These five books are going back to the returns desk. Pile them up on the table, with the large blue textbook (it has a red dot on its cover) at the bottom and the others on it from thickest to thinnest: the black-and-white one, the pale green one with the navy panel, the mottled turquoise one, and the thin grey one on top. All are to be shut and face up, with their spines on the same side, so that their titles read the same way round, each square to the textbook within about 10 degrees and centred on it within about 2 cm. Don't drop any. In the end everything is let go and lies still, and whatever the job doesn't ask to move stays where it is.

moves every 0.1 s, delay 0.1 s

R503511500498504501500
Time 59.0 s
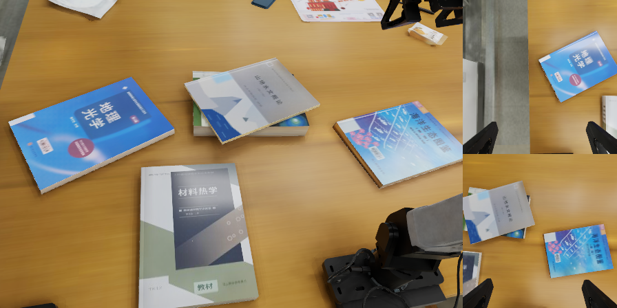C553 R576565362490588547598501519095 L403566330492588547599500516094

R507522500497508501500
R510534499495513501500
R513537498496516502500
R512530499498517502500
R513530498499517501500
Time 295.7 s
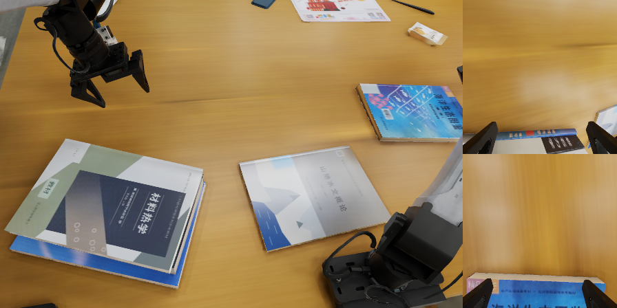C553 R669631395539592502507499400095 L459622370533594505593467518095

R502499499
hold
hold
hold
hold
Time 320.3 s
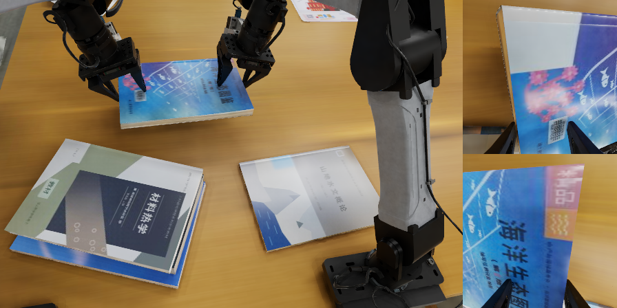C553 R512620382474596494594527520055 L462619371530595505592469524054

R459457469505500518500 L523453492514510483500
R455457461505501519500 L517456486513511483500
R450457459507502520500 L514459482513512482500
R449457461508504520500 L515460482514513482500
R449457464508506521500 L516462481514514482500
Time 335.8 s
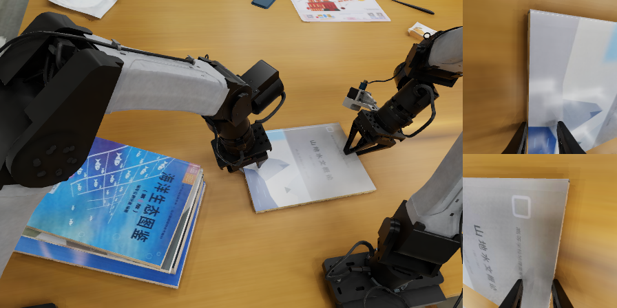C553 R580641359462592490589539522033 L523641348532594510590466527033

R458493524496503510500 L498484538505507491500
R453493521497504510500 L493485534504509491500
R448493518497504511500 L488486531503509491500
R447493517497505511500 L487486529503510491500
R447493518497505511500 L487487527502511491500
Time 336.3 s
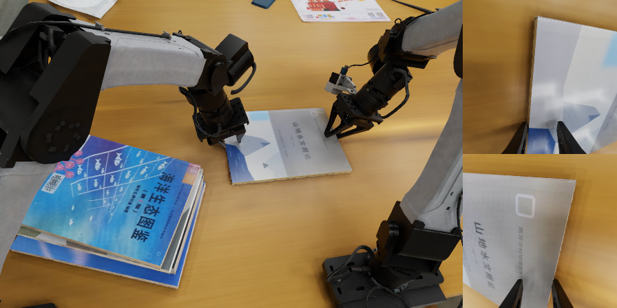C553 R570641370462592491590539521032 L512641362532594511591466524033

R447493519497506511500 L487487526502511492500
R445493518497505511500 L486488521502511492500
R444493516498505510500 L484489516501510492500
R441492510498503510500 L482490507500510492500
R440492505498503510500 L480490501499509492500
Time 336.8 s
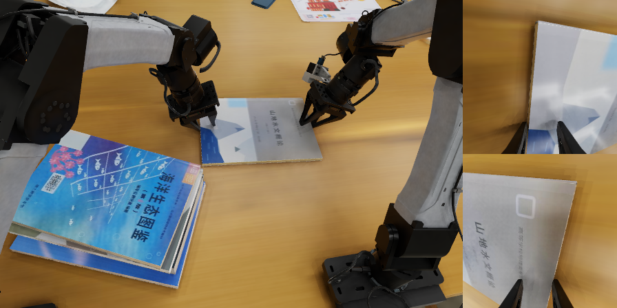C553 R556641377462592493591539516032 L497641372532594510592467519033

R438492502498502510500 L478490496499508492500
R436492500499501511500 L476491491499508492500
R434491499499500511500 L475492488499507493500
R437491499499500511500 L477492488499507493500
R447491499499500511500 L487492488500507493500
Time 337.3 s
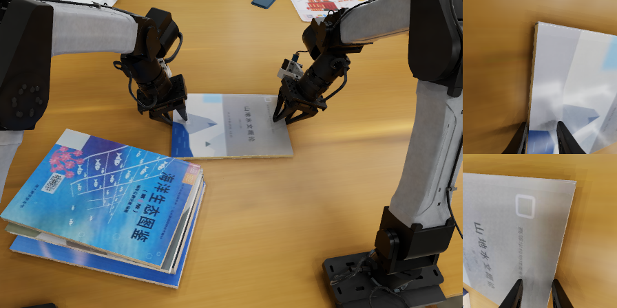C553 R540641377462592493591538514033 L481641374533594508592466518032

R452491500499499511500 L493492488500507493500
R456491501500499511500 L496492488500506493500
R456490502500498511500 L496492488499505493500
R457491501500498511500 L497492488498505494500
R460491502501497511500 L500493488498505494500
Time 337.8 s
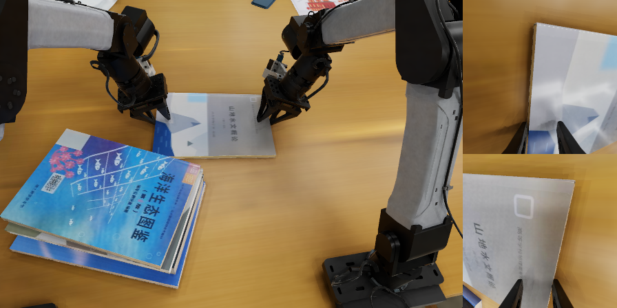C553 R532641376462592493592539512033 L473641374534594509592465515032

R465490501501497511500 L506492487498505494500
R467490502501497511500 L507492486498504494500
R465490502501497511500 L506493486498504494500
R463490502501496511500 L504493486498504494500
R462490502501496511500 L503492486498504494500
